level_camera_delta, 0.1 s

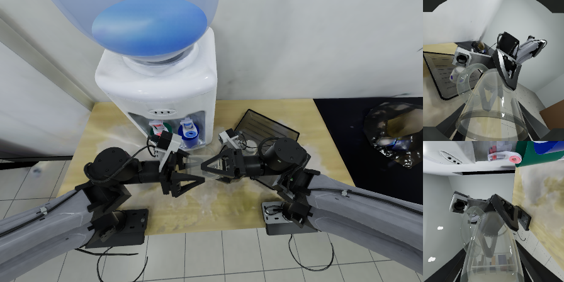R -2 344 78, -100 3 -7, 3 100 -4, 63. L -21 353 77, 100 6 6, 8 -54 -84, 66. Camera 563, 3 91 42, 100 -3 0

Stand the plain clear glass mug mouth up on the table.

R499494501502501502529 L505486502504501497479
